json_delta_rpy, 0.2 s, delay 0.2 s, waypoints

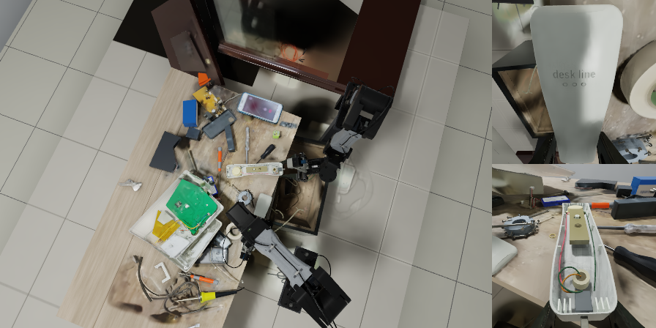R 177 -8 12, 88 35 -31, 38 -93 2, 47. L 201 212 32, 0 -19 -98, 100 0 0, 39. Camera 215 264 1153, 8 -21 -97, -94 -34 -1

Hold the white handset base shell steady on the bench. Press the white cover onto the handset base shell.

{"right": {"position": {"x": 0.0, "y": -0.8, "z": 0.5}, "rotation": {"roll": 0.3, "pitch": -0.4, "yaw": 0.0}, "grip": 0.46}, "left": {"position": {"x": 4.5, "y": -4.6, "z": 31.9}, "rotation": {"roll": 0.1, "pitch": 0.3, "yaw": 0.0}, "grip": 0.37}}
